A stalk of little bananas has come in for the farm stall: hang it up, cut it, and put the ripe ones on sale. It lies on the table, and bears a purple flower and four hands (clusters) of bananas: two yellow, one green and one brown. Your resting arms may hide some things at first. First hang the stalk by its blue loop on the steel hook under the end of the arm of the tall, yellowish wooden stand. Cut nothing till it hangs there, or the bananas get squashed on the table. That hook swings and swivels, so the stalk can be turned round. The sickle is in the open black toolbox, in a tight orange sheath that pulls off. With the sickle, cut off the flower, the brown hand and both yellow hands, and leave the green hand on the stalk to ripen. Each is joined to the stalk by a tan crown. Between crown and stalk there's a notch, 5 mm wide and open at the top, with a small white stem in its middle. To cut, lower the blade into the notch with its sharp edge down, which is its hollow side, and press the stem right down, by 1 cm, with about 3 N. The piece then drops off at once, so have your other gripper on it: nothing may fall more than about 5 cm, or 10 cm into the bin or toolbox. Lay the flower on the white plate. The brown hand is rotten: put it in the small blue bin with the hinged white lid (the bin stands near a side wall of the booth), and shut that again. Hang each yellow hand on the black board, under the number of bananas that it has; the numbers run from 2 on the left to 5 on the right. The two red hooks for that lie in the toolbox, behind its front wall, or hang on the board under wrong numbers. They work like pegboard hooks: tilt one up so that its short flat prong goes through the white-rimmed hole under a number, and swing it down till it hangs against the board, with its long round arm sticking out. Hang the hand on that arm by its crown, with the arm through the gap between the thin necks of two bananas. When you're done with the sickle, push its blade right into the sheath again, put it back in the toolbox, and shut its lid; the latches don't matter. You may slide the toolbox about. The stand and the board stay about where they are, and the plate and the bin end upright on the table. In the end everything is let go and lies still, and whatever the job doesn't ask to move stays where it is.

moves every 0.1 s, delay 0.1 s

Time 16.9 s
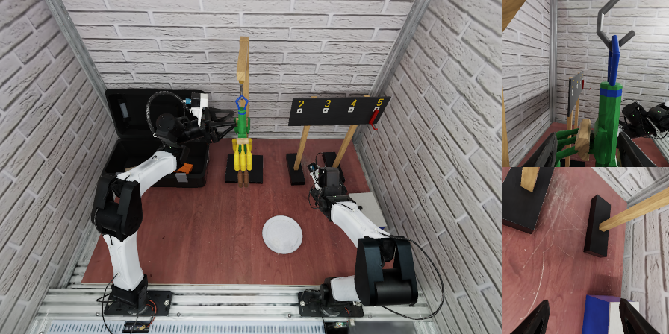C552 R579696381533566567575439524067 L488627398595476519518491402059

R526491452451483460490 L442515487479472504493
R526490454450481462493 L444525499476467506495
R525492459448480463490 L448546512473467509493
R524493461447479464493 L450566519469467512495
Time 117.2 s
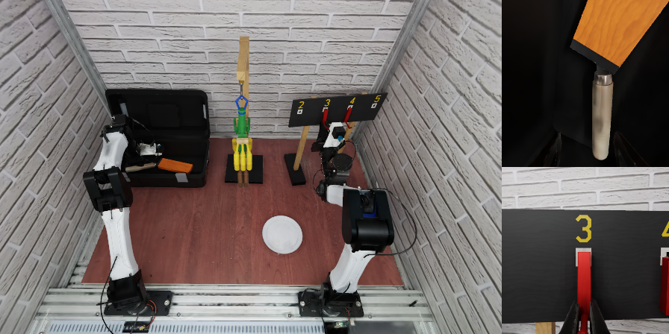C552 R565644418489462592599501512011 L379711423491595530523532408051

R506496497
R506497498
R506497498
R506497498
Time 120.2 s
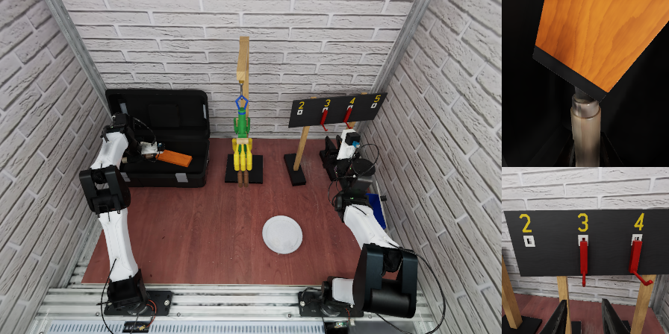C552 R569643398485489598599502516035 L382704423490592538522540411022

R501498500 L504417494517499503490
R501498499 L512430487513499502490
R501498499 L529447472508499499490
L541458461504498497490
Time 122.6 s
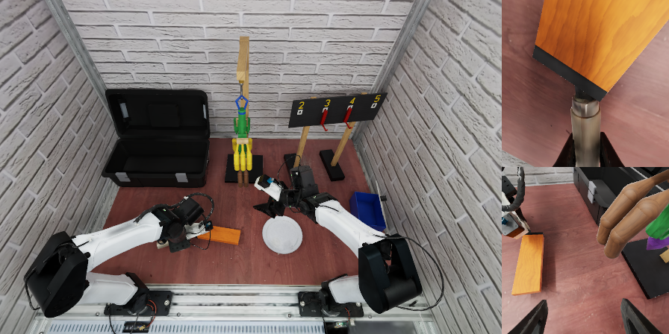C552 R507687359419553526526493596073 L442716334484596523533527410022

R466532465491476496500 L508486521510490497490
R484516476494486498500 L503485518508494498490
R497502486496493500500 L502487514506496499490
R500498490497496501500 L501489512505497499490
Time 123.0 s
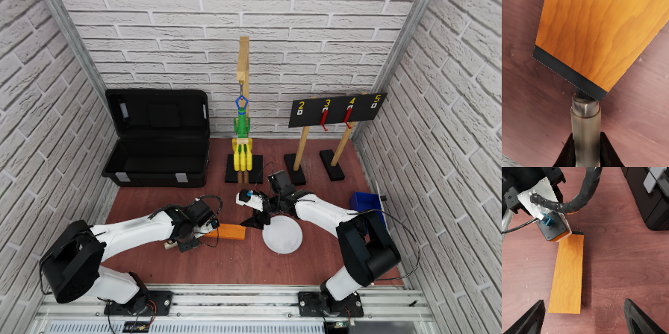C552 R496697351420559504504499600077 L446717336484595526540531414022

R500499491496497501500 L500490510504498499490
R500501490495497501500 L499494506
R501501491496498501500 L498496503
R501501494497498501500 L499497501
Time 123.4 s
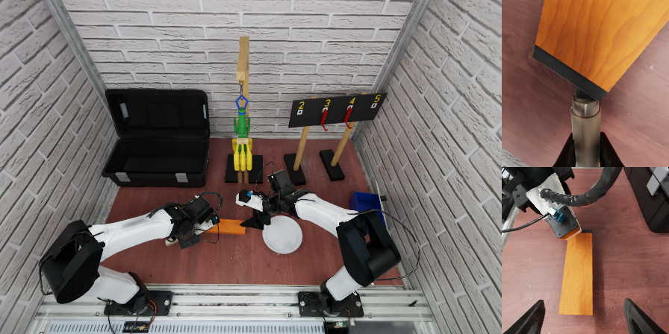C552 R496696350419559501501500600077 L446715339484594529542533416022

R500501496
R501501498
hold
hold
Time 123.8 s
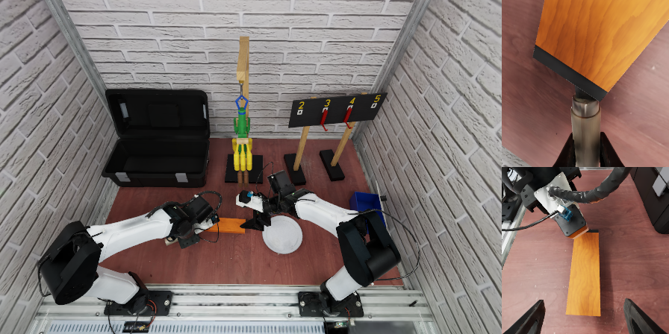C552 R496696348419558499500502600077 L446714339484594530542534416022

hold
hold
hold
hold
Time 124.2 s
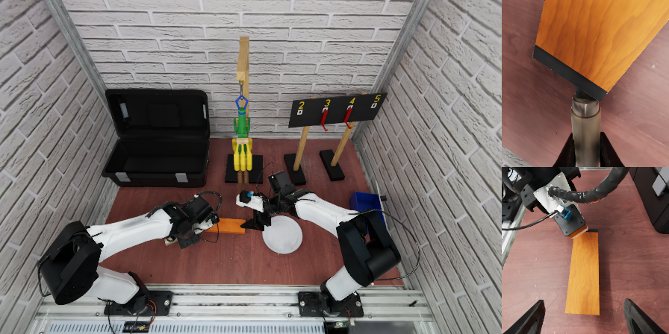C552 R496696348419558499500502600077 L446714339484594530542534416022

R494509500500501499500
R487516499500502499500
R482524500499503499500
R479529500499505498500
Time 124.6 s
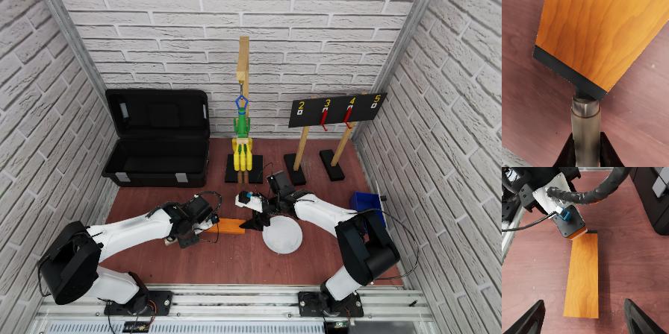C552 R494698348418558498499502600077 L446714339484594530542534416022

R479528504500506499500
R479525506501507499500
R482524508501507500500
R485524508502506500500
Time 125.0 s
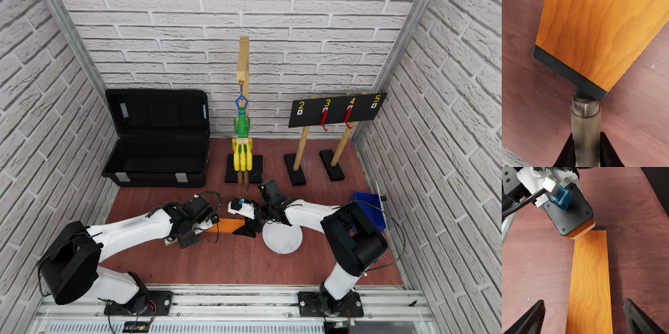C552 R488706346419559498501504600077 L446714339484594530542534416022

R489521508502505500500
R491518508502504500500
R492513506502504500500
R494511505502503500500
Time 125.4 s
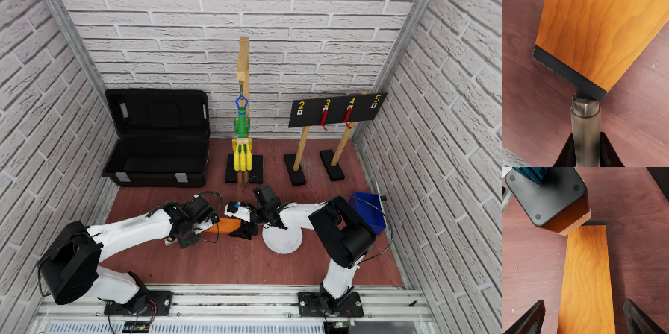C552 R485712347419558500503504600077 L446714339484594530542534416022

R496508503501503499500
R497507503501503499500
R498506502501503499460
R498506501500502499460
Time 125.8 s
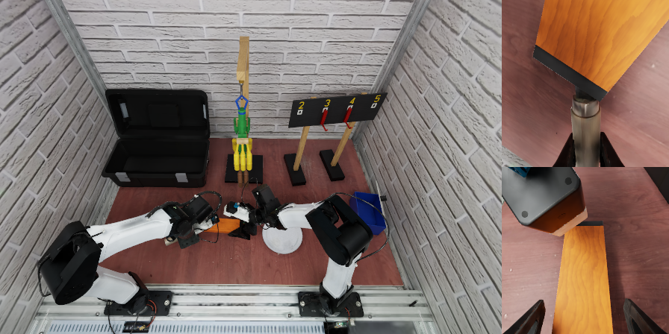C552 R484713348418558501503503600068 L446714339484594530542534416022

R499507501500502498460
R499506501500502498460
R499506501500502498460
R500505501500502498460 L502500500
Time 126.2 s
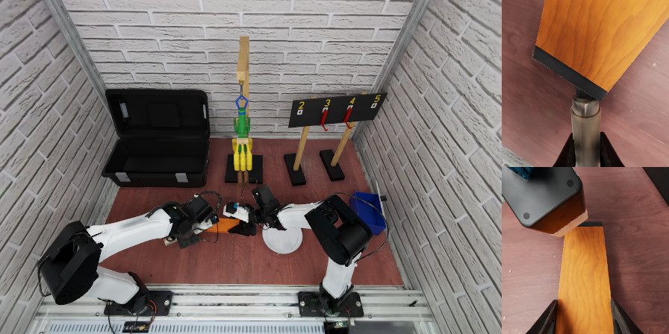C552 R484713348418557501503503600051 L445714339483594529542534416022

R501505501500502498490 L503500501500500500524
R502504501 L503500501501500499524
R502504501 L502500502501500499520
R499497500 L499502499
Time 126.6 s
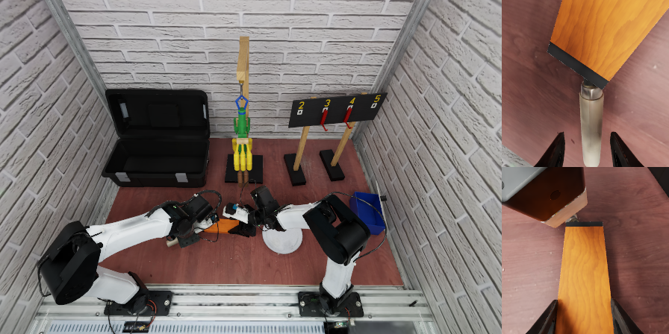C552 R485716348420560503506503600051 L446714340484594530542534416045

R497492500501499503490 L497503497
R497492500501498503490 L497503496
R497487500501498503490 L498503496494501493500
R497483500501498503490 L499503496490501485500
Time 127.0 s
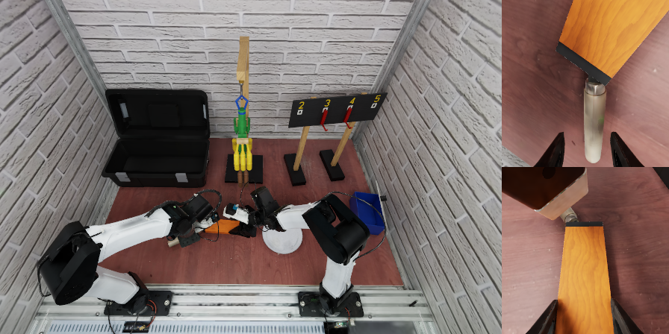C552 R485717348421561504507503600051 L446714340485594530543534416045

R497480500501498503490 L500503496486502477500
R496475501501498503490 L503504494485504474500
R495471502502498504490 L507505491484507472500
R495469502502498504490 L511505489484509470500
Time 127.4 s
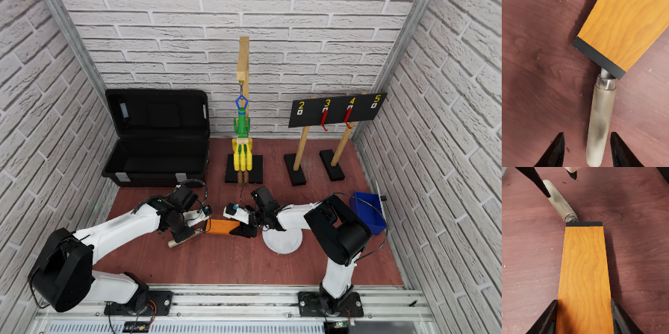C552 R485716348422562503507504600051 L444713341504598521552515416045

R495474502502498504490 L512503489484509469500
R496479501502498504490 L513503489484509468500
R496483501502498504490 L514504488483510467500
R496484501502498504490 L514502487483509467500
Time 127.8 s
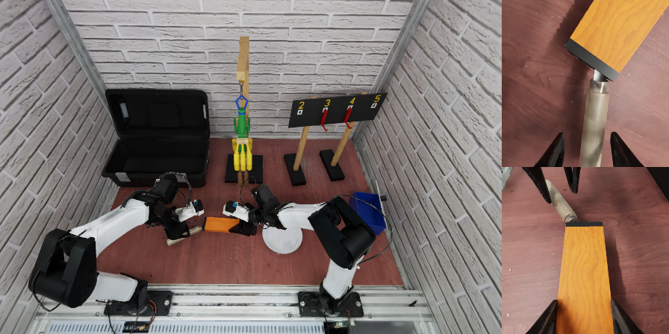C552 R485713348421562503507504600051 L445714341533594508551490415045

R496484501502498504490 L514498488488508475500
R496484501502498504490 L514494491493507483500
R496485501502499503490 L512493494497506489500
R497488502502499503490 L509496495497504493500
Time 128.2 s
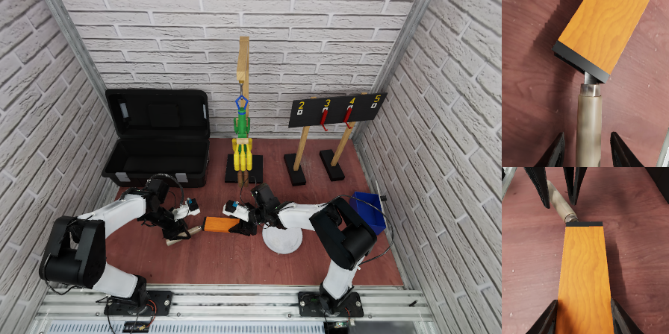C552 R485711348421561503506504600051 L447715340551586498544472415045

R498494501 L506498494497503495500
L505500494496502496500
L504500495497502497500
L502500497
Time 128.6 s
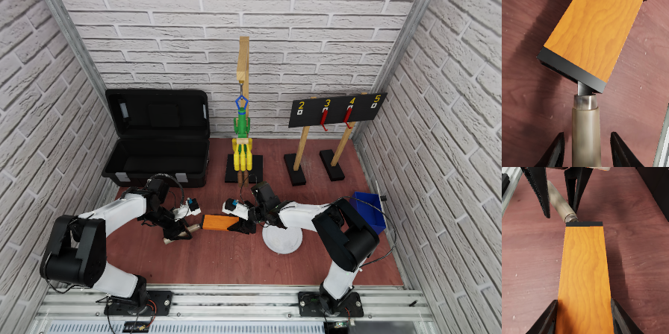C552 R484709348419559503505503600051 L448714339555584495540469414045

hold
hold
hold
hold
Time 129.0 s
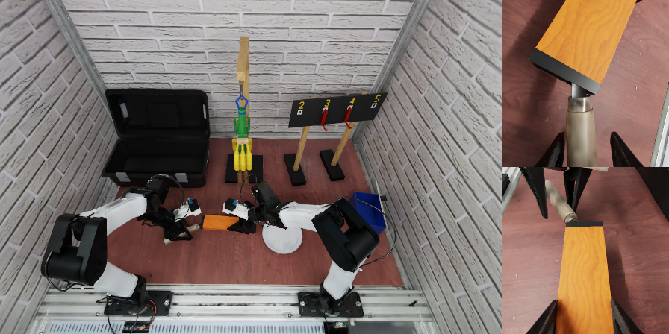C552 R484709348419559503505503600051 L449714338556583494539467414045

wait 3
L499499503
L499498505
L498497507501499501500
L498497506
L498498503
L498500502
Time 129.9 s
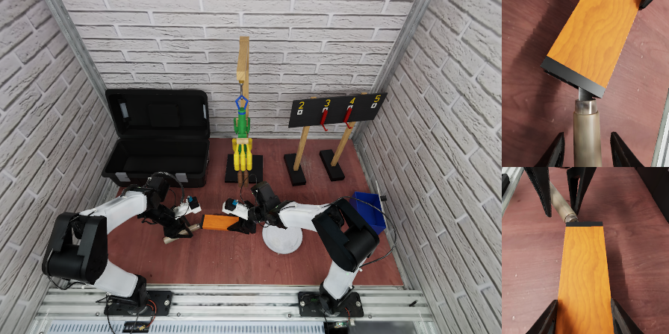C552 R484708348419559503505503600051 L449712340556583495539468414045

L498501501
L498501500
L498501500500499501460
L498501500500499501460
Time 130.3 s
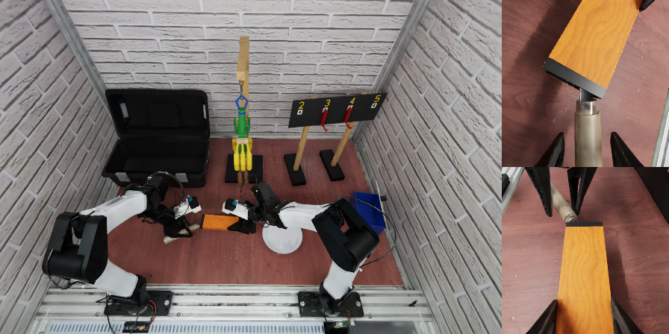C552 R484708348419558503505502600051 L449712340556583495539468414034

L498501500500499501476
L498501500500499501478
L498501500500499501478
L499501500500499501478
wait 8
R510512499496503495490 L489505501500498506490
R520522498493505490490 L479510502499495511490
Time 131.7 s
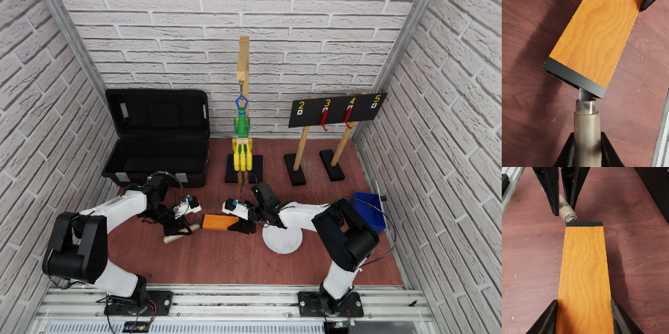C552 R484708348419559503505502600051 L449712340556583495539468414023

R529531495490507486490 L471513502499493515490
R536539492487509482490 L465515501498492518490
R534537491488508483490 L460512503499494516490
R530533490489507484490 L455509505501496514490
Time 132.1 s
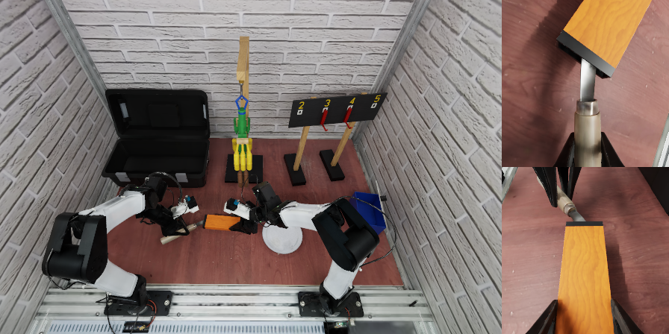C552 R486710349421561504508504600051 L445714341552586496545469416023

R527531489490506485490 L449506507502499512490
R524529488490505487490 L448504509503502510490
R523527488490505487490 L447502511504504509490
R521525488490504489490 L448500513505506507490
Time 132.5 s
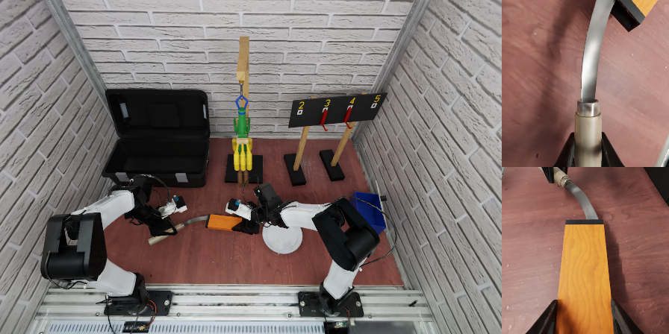C552 R489713349424564505511505599051 L432716341546589498552471420023

R516519489492503491490 L451499514506507505490
R508511492494501495490 L457497511505508501490
R501502496 L476496505503509499490
R490492500501497504490 L484495498501511493490
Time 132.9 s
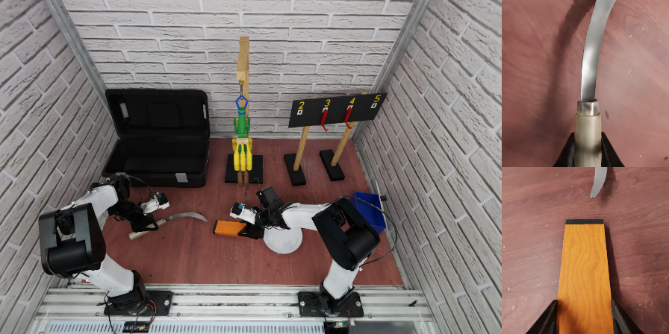C552 R494718347430571503515511598051 L413716346538593504556481419022

R484485502504496507490 L489493494499511489490
R480481503505495509490 L490492493498510487490
R480480504505495509490 L498492495499508488490
R477477505506494511490 L505491494499508487490
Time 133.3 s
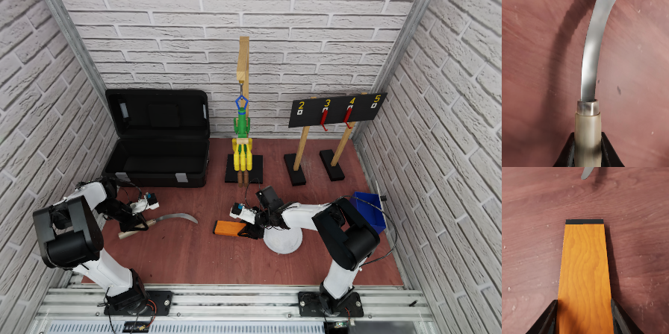C552 R494718346430571503515511598051 L405716345540592501552479417022

R475473506507494512490 L507491494499507486490
R474471507508494513490 L505491495499506486490
R474470508509494514490 L505491496499505487490
R475470508509494514490 L507490496499505487490
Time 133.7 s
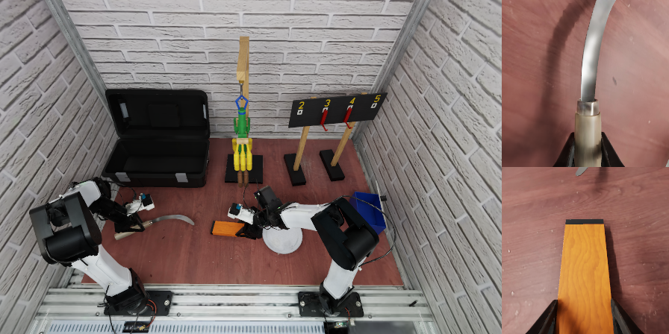C552 R492717346428570502513510599051 L403715344545589499547475415022

R476470508509494513490 L507490497499505487490
R476469507508494513490 L507490496498504487490
R476470507508494513490 L508491497498503488490
R478471507508495512490 L510492497499503489490
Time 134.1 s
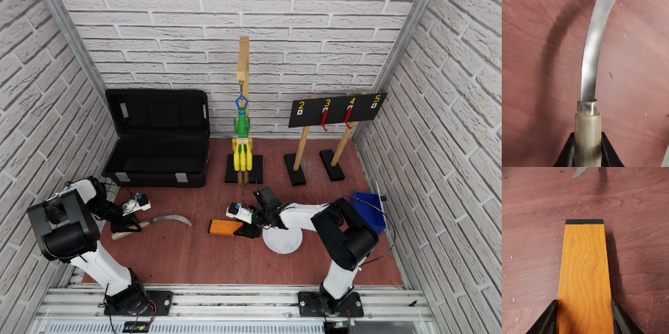C552 R489715346426567502510508599051 L401714343549587497544472415022

R480474507507495511490 L511492498499503490490
R482475507507496510490 L512493499500502491490
R483476507507496510490 L511493500500502491490
R483476506506496510490 L511493500500501491490
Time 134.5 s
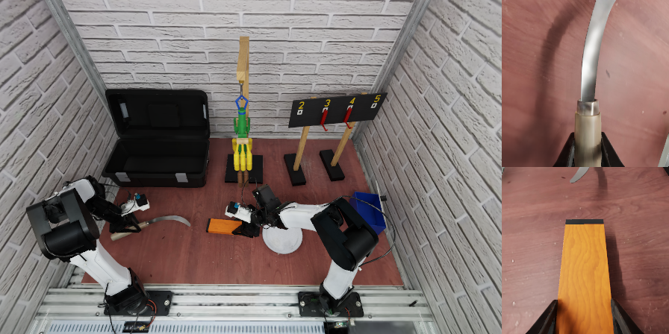C552 R488714347425566502510507599051 L401714342550587496543471414022

R483477506506496510490 L511493500500501491490
R485479506506496509490 L510494500500501493490
R490484504504498507490 L507496500500501495490
R495491502503499504490 L504497500500500497490
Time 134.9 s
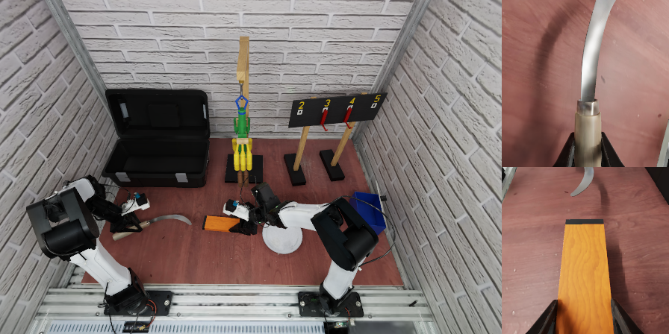C552 R485710348421561502506504600051 L403713342554584495540469414022

R498496501 L502499500
R500498500
hold
hold
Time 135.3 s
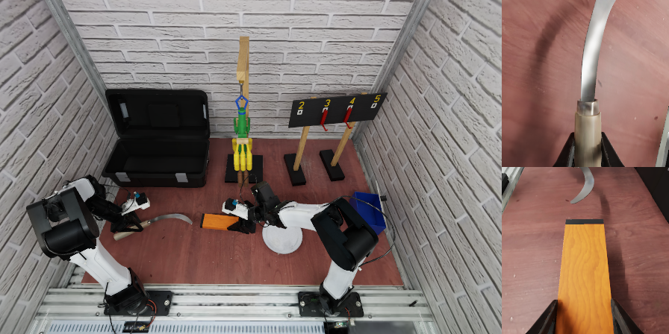C552 R484709348419559503505502600051 L404712342557582495539468414022

hold
R501510499500500497490 L499486500
R502520499500500494490 L499471500
R502529500500500491490 L501468523512499508490
R503538501500501489490 L504472545525497515490
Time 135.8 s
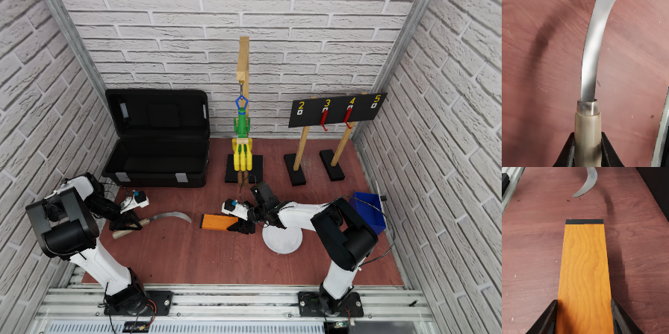C552 R483710348419559502505503600051 L403709344556583496540469414022

R504536502500501490490 L510469560535495518490
R503528504501501493490 L512467570540494517490
R503517505503501496490 L513461569541492512490
R502513505503501497490 L514455568541492508490
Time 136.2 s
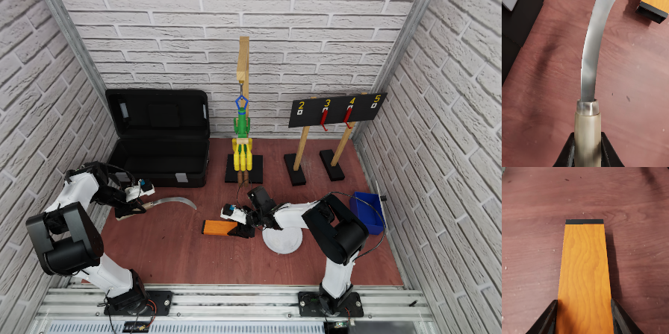C552 R484717347423564501505505600051 L407700358542588522543502410022

R503511504502500497526 L518445562542493504490
R503512502502500496526 L521436558542495502490
R504500502501500496523 L525429550542496499490
R504488502501500496500 L527423544542497497490
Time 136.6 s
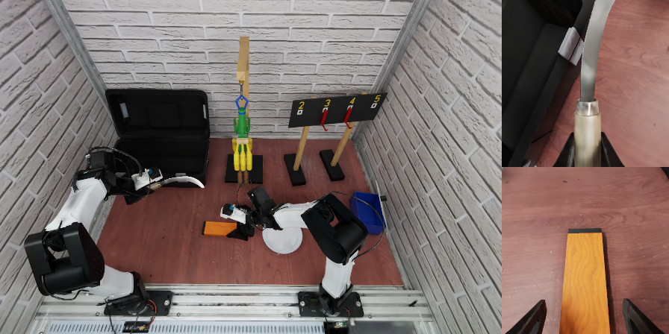C552 R483717348423564502505503600075 L413687373536578551545534417022

R504475501500501496500 L529420535541499494490
R504465501501501497500 L530415529541500493490
R515459498506515492500 L531412520540501492490
R527461494509529486500 L532409513540502491490
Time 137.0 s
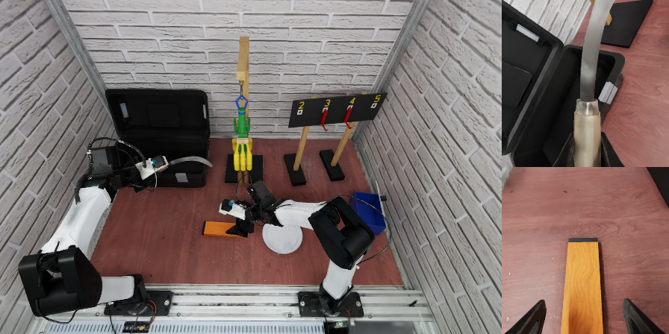C552 R483709349423564504506501600075 L423670381540557572546556431022

R536461498512542486505 L532407504539503489490
R542464509512550489505 L531406498539504488490
R544465525512556495505 L521427499530503491490
R544462533512559500500 L511447500522501494490
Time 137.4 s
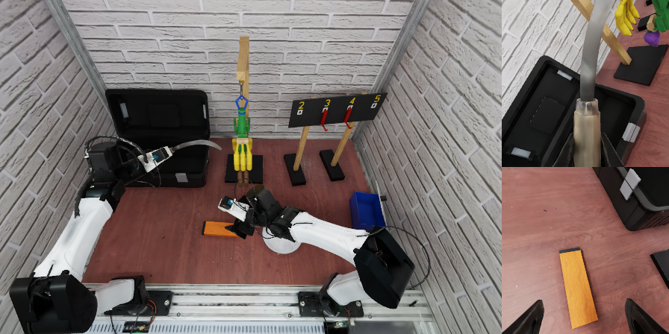C552 R487690346432563537535484592080 L433650382547531582548569446022

R540453535513558506500 L503464503516499496490
R536441537515557512500 L501472502513498497490
R529427537518555518505 L501474502512498498490
R525419534519553522505 L501475501512498498490
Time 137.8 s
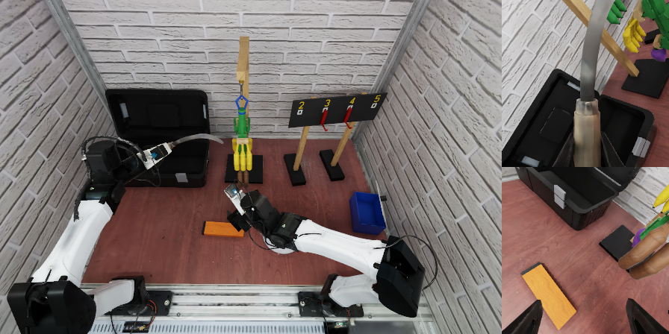C552 R492676353454552572574478563083 L435645382549524584550571450022

R520421530519551525505 L500477501511498499490
R516426526519550526500 L498478501510498499490
R517454518513538518500 L497482502508498500490
R519475511509526511500 L498488503506499500490
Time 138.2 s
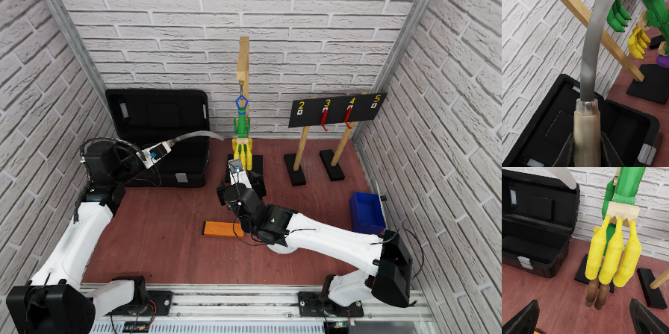C552 R491651362479529593597493524089 L435641382549518585551573455022

R521491506505517504500 L498494502504499500490
R515496504503511502500 L499497501
R511498503502508501500
R509498503502507500500
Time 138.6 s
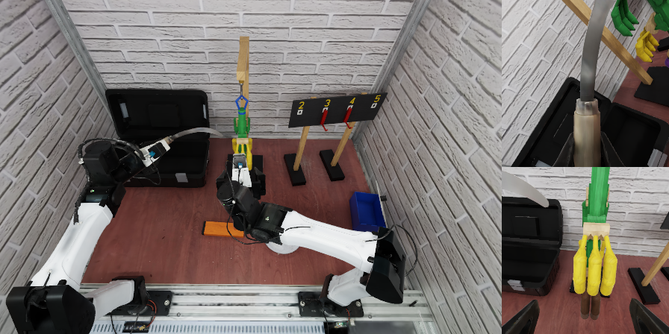C552 R494647363490524597599498511089 L435638382548514586552575459022

R507499503501506499500
R505500502501504499500
R502500501
hold
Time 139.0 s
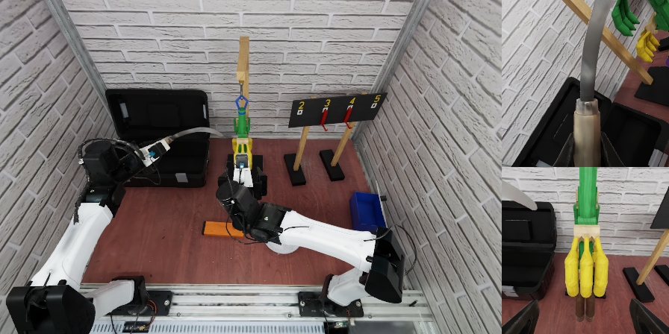C552 R496646364495522597600499505089 L435638382548514586552575459022

hold
hold
hold
R498500506500500501500 L505503502501502500490
R497500512501501503500 L509505504502503500490
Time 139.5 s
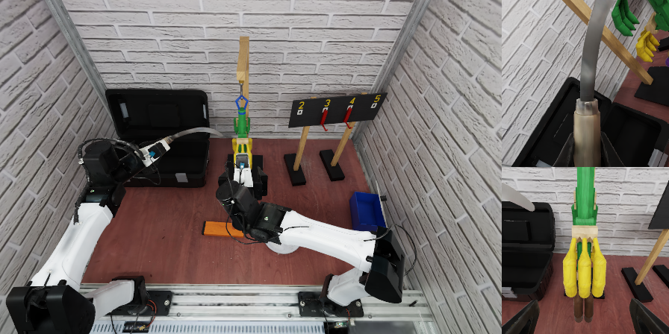C552 R496646364496522598600498505089 L435639382548514586552575459022

R497502520 L514505506503504500490
R497504525 L517504507505505500490
R496503527 L526503508504504500490
R494502526501496501500 L534503507502502500490
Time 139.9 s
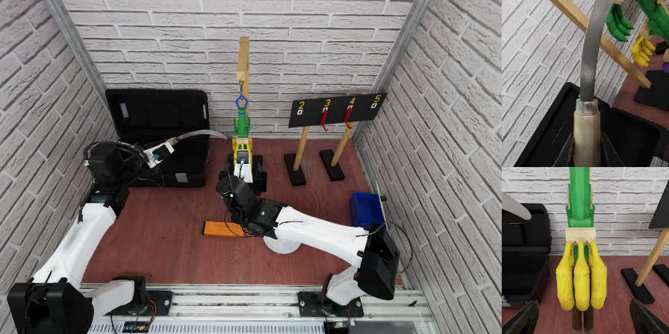C552 R497648370499521598600500501089 L439640383552512585550576459022

R492500522501496501500 L541501507
R492499519501495501500 L539500507
R492498511500495501500 L536501510501496499490
R493497506500496501500 L532500511501495499490
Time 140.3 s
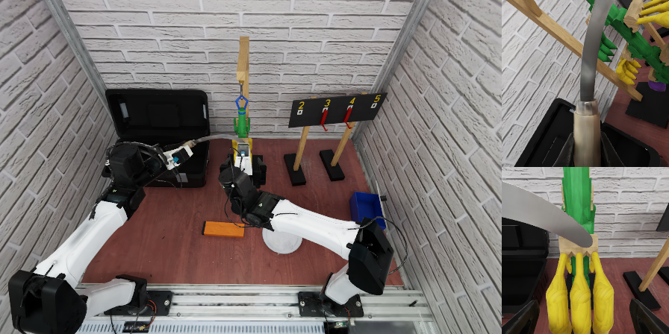C552 R496649377499521598600501501089 L454641382557512582547577456022

R493497502500496500500 L521497512502495499490
R494499501500496500500 L515495513502495499490
R495501501500497499500 L513492514503496499490
R496501501500497499500 L512490512503497499490
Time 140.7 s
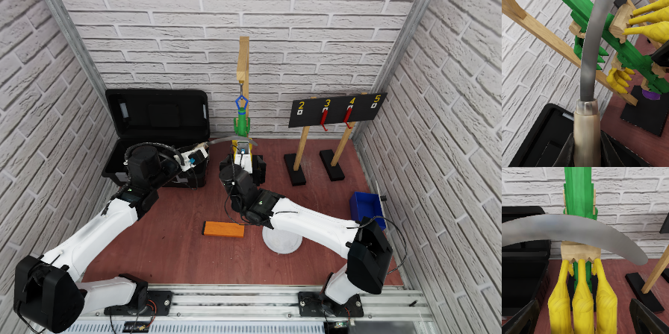C552 R496648378498521598600502502089 L462645384555514583547576456022

R497501501 L512490512504498499490
R498501501 L510490512504498498490
L510490512504499498490
L509490511504499498490
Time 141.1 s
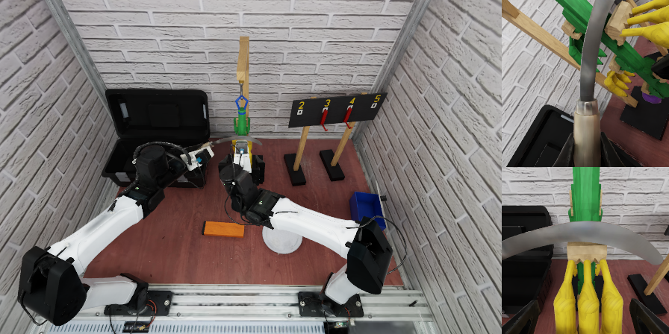C552 R494648378496521598600501504089 L465646386554515583547576456022

L507490511504499498490
R501502500 L505490511504499498490
R500502499 L505492512504500498490
R500502499 L505492511504500498490
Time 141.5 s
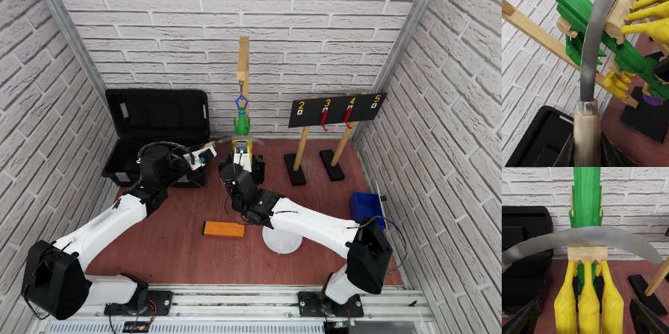C552 R494648378495521598600501504089 L466648387553514584548577457022

R501502500 L504492510503500498490
R501502500 L503491508503500499490
R501502499 L502491507503499499490
R501502499 L502491507503499499490
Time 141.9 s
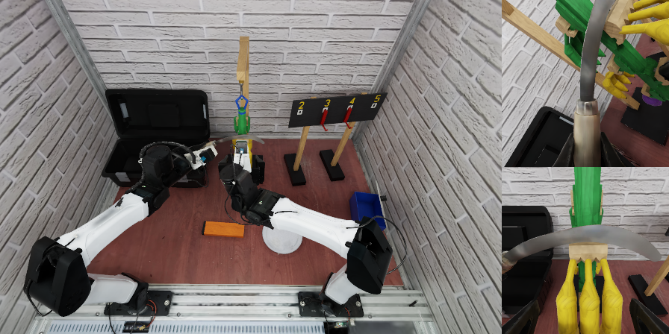C552 R494648378495521598600501504089 L467648388553513584548577457022

R501502499 L502491506503500499490
L503491506
L502491505
L501492503
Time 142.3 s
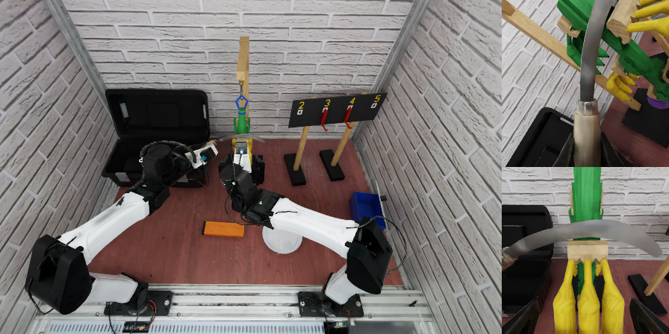C552 R494649378495521598600501504089 L467647389553513584548577458022

L500495501
hold
hold
hold
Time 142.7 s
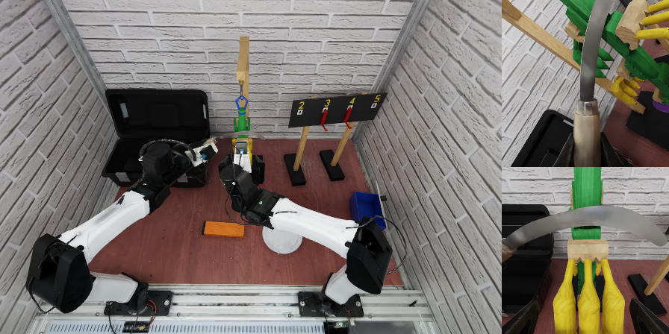C552 R494649378496521598600501504089 L467646390553511584549577459022

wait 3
R501499499 L499501502500498499490
R502499498 L498501503501497499490
R503498498 L498504503
R503497497 L499507501
